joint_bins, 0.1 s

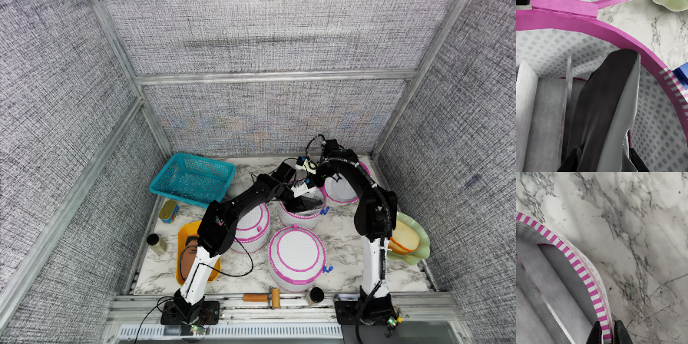R joints 9 129 119 -61 -27 -53, 495 -157 122, 21 47 -85, 91 -42 0, 7. L joints -40 131 113 -41 32 25, 371 -119 113, -1 -69 -72, -96 -20 20, 35. Camera -104 47 903, 64 2 -77, 0 -100 -2

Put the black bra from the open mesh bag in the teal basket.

128 128 128 128 127 128 0 128 129 137 116 128 128 0
